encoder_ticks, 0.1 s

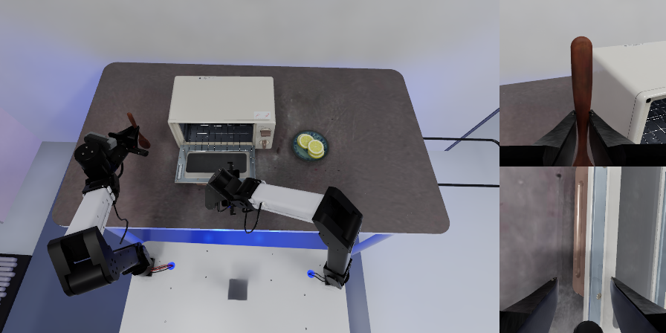R joints 61 105 70 -22 21 -44, 273 54 71, 52 27 -81, 83 6 56, 44. L joints 22 72 34 27 37 6, 383 348 222, 96 -25 -15, -26 -97 0, 11. Camera -104 -24 945, 46 0 -89, 4 -100 2
2741,3240,2840,1799,2284,1549,44,2299,2869,2440,2360,2464,2111,11

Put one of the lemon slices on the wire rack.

2693,3129,2722,1915,2261,1613,44,2299,2869,2440,2360,2464,2111,0
